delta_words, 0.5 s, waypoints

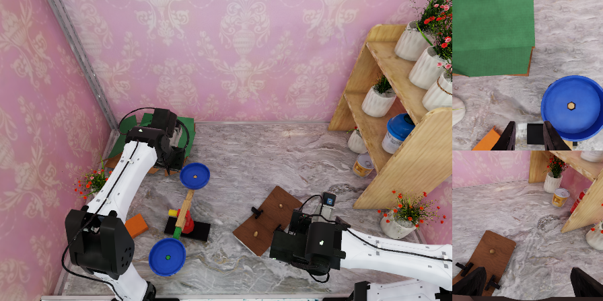R 251 685 318, 33 49 81, 94 -7 -34, 92. L -173 694 503, 3 92 39, 98 5 -17, 31. Camera 891, 0 78 62, 100 0 0

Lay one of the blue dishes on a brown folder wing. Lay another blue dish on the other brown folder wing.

R left 53 up 2 near 15 tipnear 7 ccw 12 tipright 6 close 3 L right 16 down 4 near 11 tipnear 4 cw 3 tipright 2 close 1
